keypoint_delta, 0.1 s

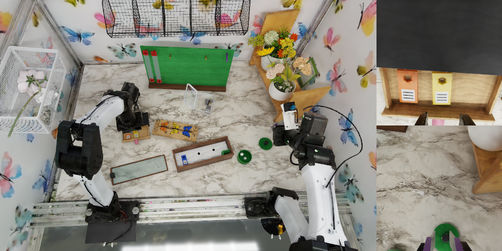R 332 726 360, -8 71 70, 99 0 11, 31. L -236 850 410, 0 100 0, 97 0 24, 29. Camera 901, 0 89 45, 100 0 0

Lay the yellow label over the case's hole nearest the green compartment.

R500500500504501500495501499 L500518503496501498504500500
